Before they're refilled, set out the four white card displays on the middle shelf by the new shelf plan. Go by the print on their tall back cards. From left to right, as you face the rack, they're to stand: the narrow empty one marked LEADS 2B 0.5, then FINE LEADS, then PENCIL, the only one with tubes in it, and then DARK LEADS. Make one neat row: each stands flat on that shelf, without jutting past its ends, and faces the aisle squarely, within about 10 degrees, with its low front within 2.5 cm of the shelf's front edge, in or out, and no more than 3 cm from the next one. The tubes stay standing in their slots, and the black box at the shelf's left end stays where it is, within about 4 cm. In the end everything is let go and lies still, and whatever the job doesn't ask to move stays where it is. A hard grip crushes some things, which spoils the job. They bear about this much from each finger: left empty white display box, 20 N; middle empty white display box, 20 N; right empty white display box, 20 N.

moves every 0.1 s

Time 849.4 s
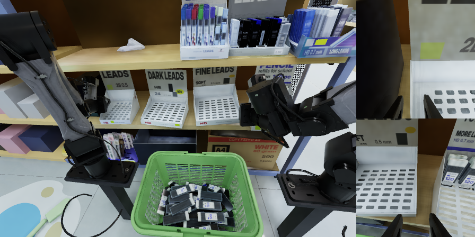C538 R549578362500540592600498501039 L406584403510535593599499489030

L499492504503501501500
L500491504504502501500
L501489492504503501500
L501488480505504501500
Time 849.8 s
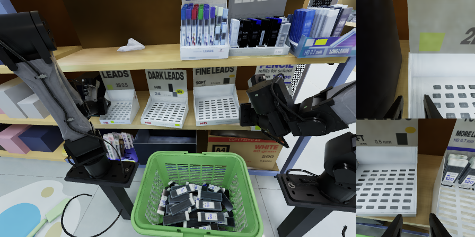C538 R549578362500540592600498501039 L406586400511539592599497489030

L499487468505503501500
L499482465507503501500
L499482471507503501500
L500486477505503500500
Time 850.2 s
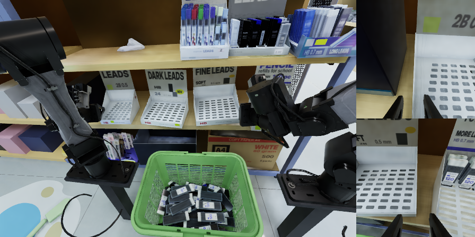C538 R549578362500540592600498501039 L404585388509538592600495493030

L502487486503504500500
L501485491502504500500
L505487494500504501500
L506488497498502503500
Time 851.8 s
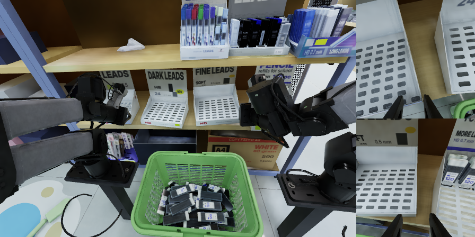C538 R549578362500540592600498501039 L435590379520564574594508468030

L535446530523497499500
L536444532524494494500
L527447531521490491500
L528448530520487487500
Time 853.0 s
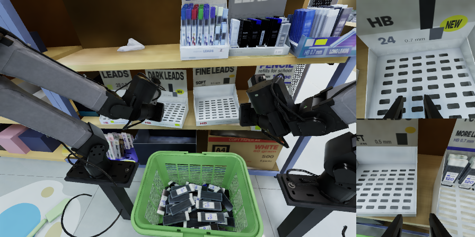C538 R549578362500540592600498501039 L471586381523554581594508468030

L552458510516487477500
L539458512515488478500
L538457511516487478500
L537461509515488479500
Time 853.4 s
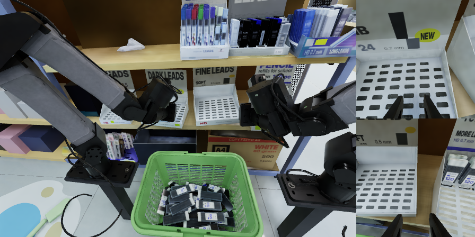C538 R549578362500540592600498501039 L481585380521548585596506472030

L540466505514491482500
L537467506512492482500
L531468506511493483500
L529469505509494484500
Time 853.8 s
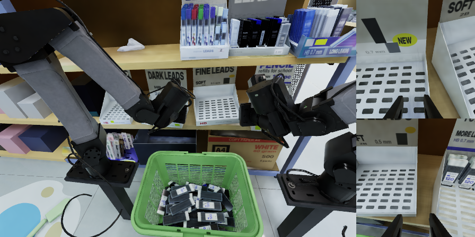C538 R549578362500540592600498501039 L490585379521544587596506474030

L524470505508495485500
L518471506508495486500
L514473507507495486500
L511477506506496488500
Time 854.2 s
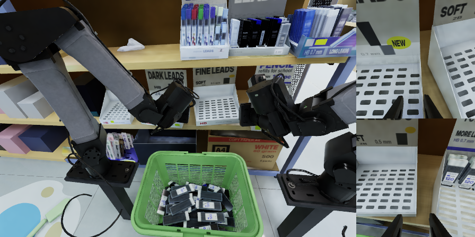C538 R549578362500540592600498501039 L492585379521543588596506474030

L511480505505496489500
L509482504504497490500
L508485504503498492500
L507487503502498493500
L506490502502499494500
L507489502502499494500
L508488502502499493500
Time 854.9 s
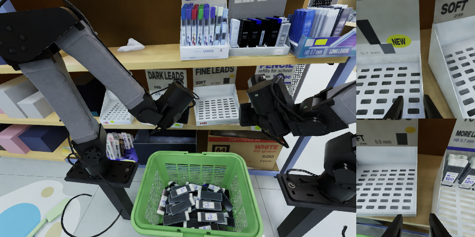C538 R549578362500540592600498501039 L491585379521544587596507474030

L508488502502499493500
L508487502502499492500
L508487502503498492500
L509486503503498492500
L508486503503498492500
L508486503503498492500
L508486503503498492500
L508486503503498492500
L508486503503498492500
L508486503503498492500
L508486503503498492500
L508486504503498492500
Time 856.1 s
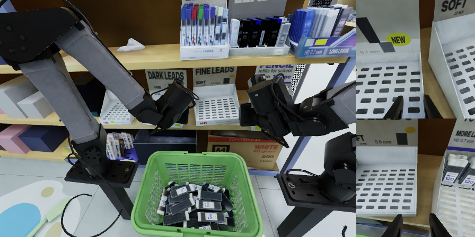C538 R549578362500540592600498501039 L491586378521544587596507473030

L507487504503498492500
L507487504503498493500
L507487504503498494500
L506488503503498494500
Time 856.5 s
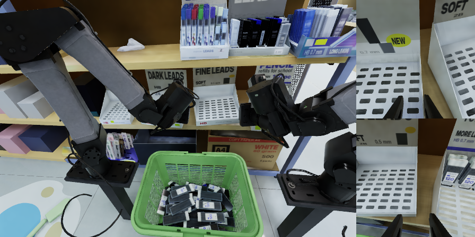C538 R549578362500540592600498501039 L491585379521544587596505474030

L506488503503498494500
L506488503503499494500
L506488503503499495500
L506488503503499495500
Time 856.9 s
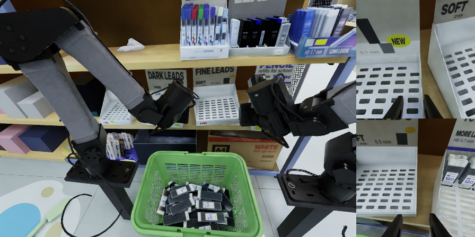C538 R549578362500540592600498501039 L492585379522544587596505474030

L506489503503499495500
L506489503503499495500
L506489503503499495500
L505489503503499495500
L505489503502499495500
L505490503502499496500
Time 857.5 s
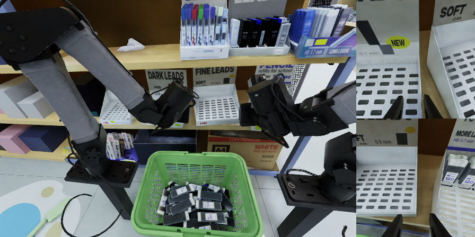C538 R549578362500540592600498501039 L492585379522543588596504474030

L504491503502499497500
L504491502502499497500
L513491508503501495500
L522492514503503493500
L524492517505503492500
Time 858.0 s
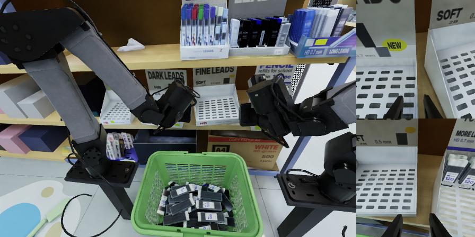C538 R549578362500540592600498501039 L494585380523541588596502473030

L522493518505503493500
L518491517506502493500
L517491517506502493500
L516493518506502493500
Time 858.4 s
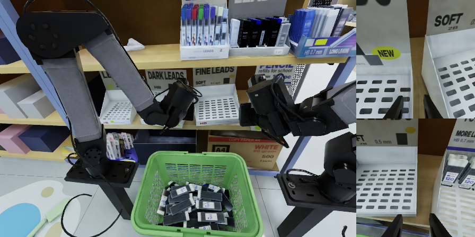C538 R549578362500540592600498501039 L497586385525537590596500473030

L514495520505503494500
L512496519504502496500
L511496517503502496500
L511496514502502497500
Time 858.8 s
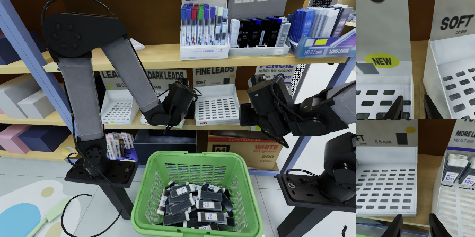C538 R549578362500540592600498501039 L498587390524535591597500474030

L509497512501502497500
L508497509501502498500
L508496506501502498500
L505497503
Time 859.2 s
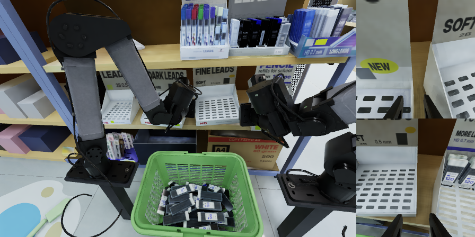C538 R549578362500540592600498501039 L498587391524534591597499474030

L501498502500501500500
L498499501500500500500
L496500501500499501500
L496499501
L496499501
L496500501
L497499501
L497499501
L496499501
L497499501
L497499501
L497499501
L497499501
L497499501
L497499501
L497499501
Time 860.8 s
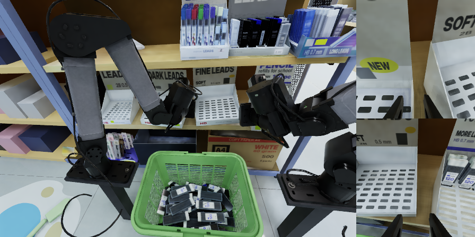C538 R549578362500540592600498501039 L498587391524535591597500474030

L497498501
L497498501
L497498501
L498498501
L497498501
L498498501
L498498501
L498498501
L498498501
L498498501
L498498501
L498498501
L498498500
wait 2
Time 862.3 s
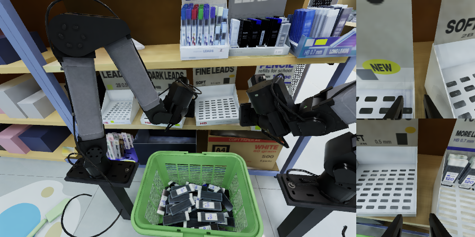C538 R549578362500540592600498501039 L498587392524535591597500475030

hold
hold
L499500500500500500475
L500500500500500500475
L500500500500500500490
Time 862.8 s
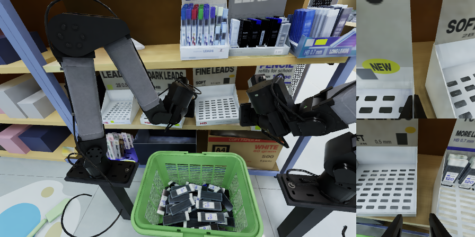C538 R549578362500540592600498501039 L498587392524535591597500475004

hold
L498502500500499501500
L495504500499497502500
L489501493499492504500
L485499487499487506500
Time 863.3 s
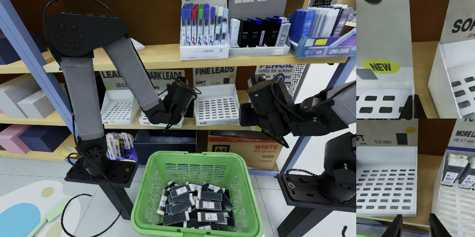C538 R549578362500540592600498501039 L495587391519535591598501479004

L481494478500484507500
L483490471502484506500
L484486469503485503500
L484484469503486501500
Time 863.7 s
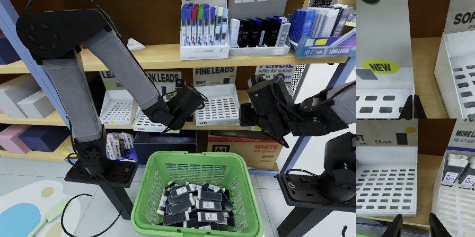C538 R549578362500540592600498501039 L492585382507536593599506490004

L484484470503489501500
L484484470503491501500
L483486472503493501500
L483486474503494501500
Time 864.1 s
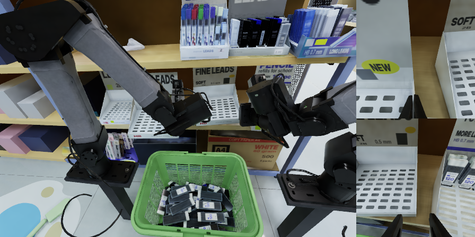C538 R549578362500540592600498501039 L489582372502536593600503496004

L483486478503496501500
L482486481503497502500
L476488485503498503500
L471490487504499505500
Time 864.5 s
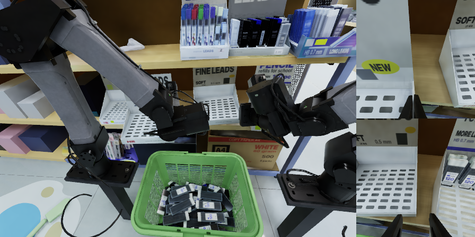C538 R549578362500540592600498501039 L485580366501537593600501498004

L464489490506500506500
L456489491508502508500
L450488495509503510500
L450485497509504511500
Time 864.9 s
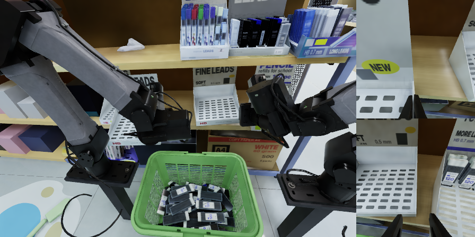C538 R549578362500540592600498501039 L473577363503534594600502497004

L461486500508503511500
L462488502507503513500
L459490505507503514500
L454499504501503515500
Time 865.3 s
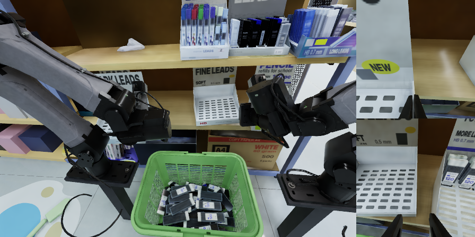C538 R549578362500540592600498501039 L463575363504532595600502495004

L454506503496502516500
L461510503492501516500
L466514501488501516500
L475516499486502514500
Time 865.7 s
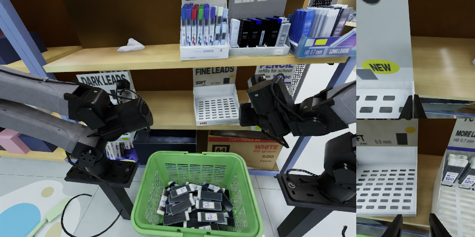C538 R549578362500540592600498501039 L451575365504537593600500496004

L482518498484504512500
L490519498483506510500
L496516499483509506500
L500509500485512505500
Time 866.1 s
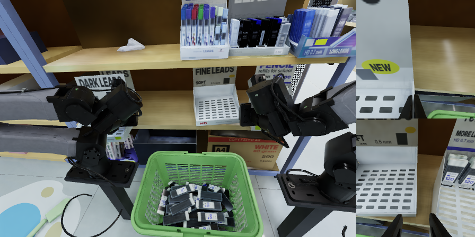C538 R549578362500540592600498501039 L445578366502549587600501497004

L503503501486515503500
L504498500489518502500
L505492500491519501500
L504493495490520501500
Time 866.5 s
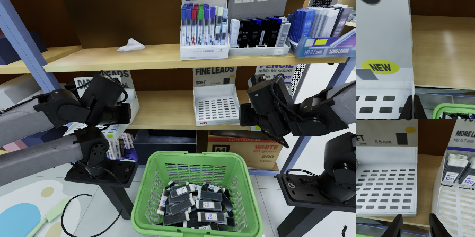C538 R549578362500540592600498501039 L440579367503557582600501495004

L503494491489519501500
L508493490492518501500
L509491491494516499500
L509488493497514497500
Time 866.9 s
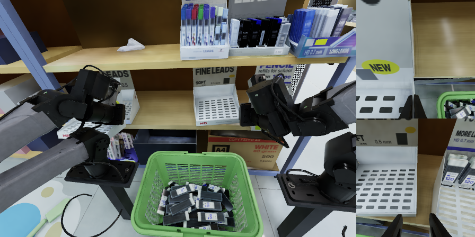C538 R549578362500540592600498501039 L436581365507566574599503488004

L505484496499509496500
L507483499501508496500
L509484501502507496500
L506484503503504496500
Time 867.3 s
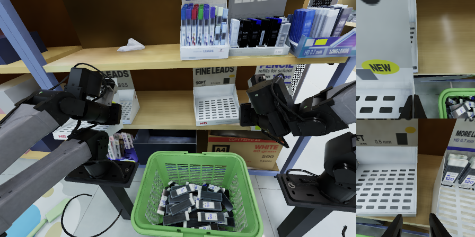C538 R549578362500540592600498501039 L433580364507568573599502489004

L503484504504501496500
L502484505505501497500
L504484505505502497500
L506484505504503497500
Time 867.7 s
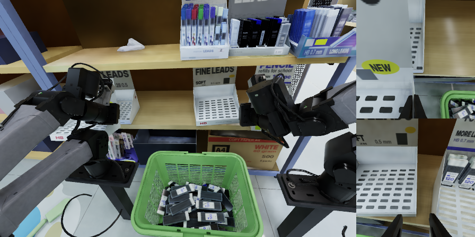C538 R549578362500540592600498501039 L431580365503568573600502493004

L508485505504504496500
L509485505504504496500
L509485505504504497500
L510485505504505497500
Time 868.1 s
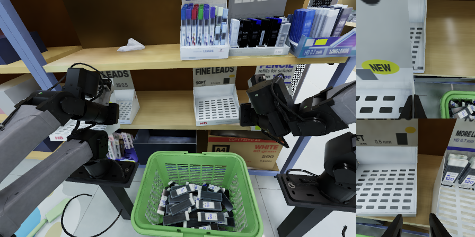C538 R549578362500540592600498501039 L431580365503568573600502494004

L509485505504505496500
L509485505504505496500
L510485505504505497500
L511484505504505497500
L510484505504505497500
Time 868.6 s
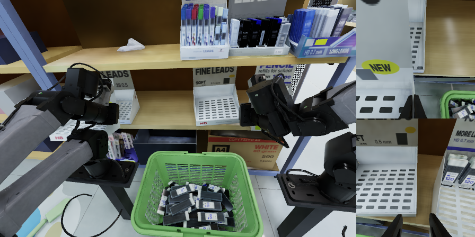C538 R549578362500540592600498501039 L431580365504568573600502493004

L509484505504504497500
L509484505504504497500
L509484505504504497500
L509484505504504496500
L509484505504504497500
L509484505504504497500
L509485505504504497500
L508484505504504497500
L509484505504504496500
L509484505504504497500
L509484505504504497500
L509484505504504496500
L509484505504504497500
L509484505504504497500
L509484505504504496500
R494494511501498502494 L508484505504504496500
R487489523503496503494 L509484505504504497500
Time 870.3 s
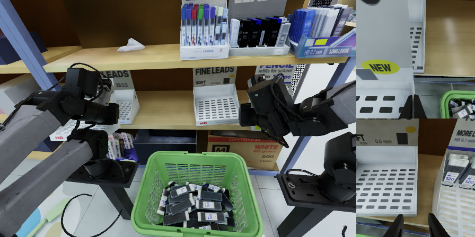C538 R549579363500540592600498501035 L431580365504568573600502493004

R486490530502496504500 L509484505504504497500
R485488533503495504500 L510484505504504497500
R486488532503495505500 L509484505504504497500
R488491531503496504500 L509484505504504497500
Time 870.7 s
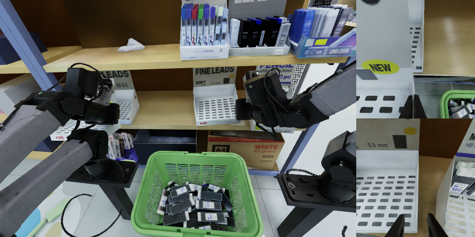C538 R548580371500542591600498501033 L431580365505568573600502492004

R488493531503496504500 L507484505504503497500
R489493531503496504500 L507484505504503497500
R490493532503497503500 L507484505504503497500
R491493532504497503500 L508484505504503497500
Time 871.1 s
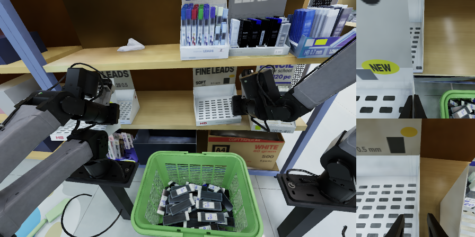C538 R548582379500543590600499501033 L431580365505568573600502492004

R491495532504497503500 L508484505504503497500
R493496531504497503500 L508484505504503497500
R493497529504497502500 L507484505504503497500
R494497527504497502500 L507484505504503497500
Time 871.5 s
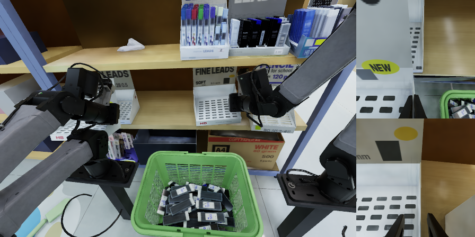C538 R548584387500544590600499501033 L431580365505568573600502492004

R494496519503498502500 L507484505504503497500
R495494513503498502500 L508484505504503497500
R496494505503499501473 L508484505504503497500
R499498500502500500473 L508484505504503497500
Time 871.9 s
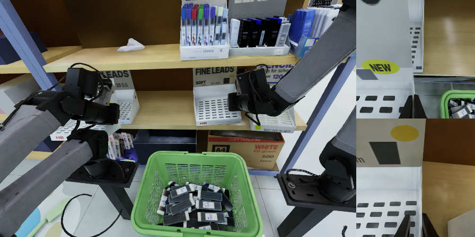C538 R548585389500544590600499501011 L431580365505568573600502492004

R499498500501500500489 L507484505504503497500
L507484505504503497500
R500498501 L507484505504503497500
L508484505504503497500
R502499500501501500500 L508484505504503497500
R504499500501503500500 L508484505504503497500
R497498498501506499500 L507484505504503497500
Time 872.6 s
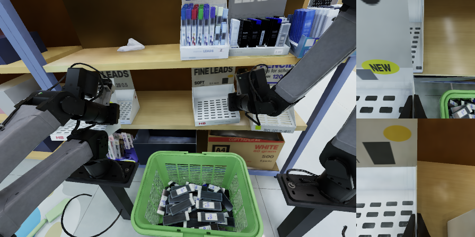C538 R548585389500544590600499500004 L431580365505568573600502492004

R489497497501510498500 L507484505504503497500
R475496495501510498500 L507484505504503497500
R466496495501510498500 L508484505504503497500
R479498496501510499500 L508485505504503497500
